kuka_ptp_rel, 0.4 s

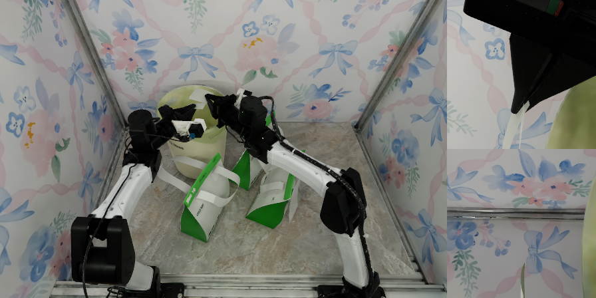R joints 42 124 114 14 -1 91, 492 138 386, 73 68 7, 4 6 -100, 0. L joints -2 83 64 23 36 71, 445 187 382, 78 -63 6, -14 -26 -96, 1. Camera -143 84 899, 64 1 -77, 1 -100 0

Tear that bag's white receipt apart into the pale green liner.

R: PTP_REL {A1 -0.03, A2 0.09, A3 -0.23, A4 0.65, A5 0.84, A6 -24.52}
L: PTP_REL {A1 -0.42, A2 1.55, A3 3.65, A4 -4.80, A5 0.54, A6 -4.09}
L: GRIP(0.0)
